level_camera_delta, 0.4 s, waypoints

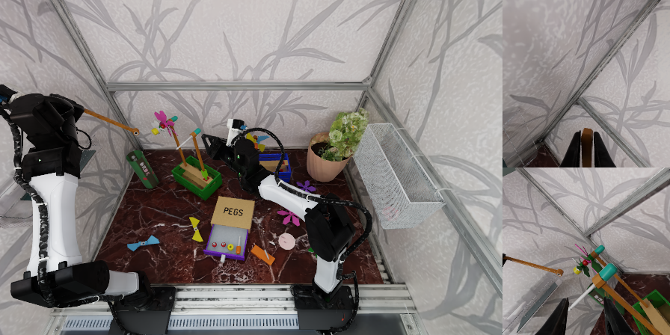R -150 500 554, -74 -11 67, 42 70 57, 34. L -521 323 510, -52 -4 85, 70 -60 39, 10. Camera 878, 0 76 65, 100 0 0

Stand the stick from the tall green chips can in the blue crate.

R529463499478500528501 L548475517511512474490
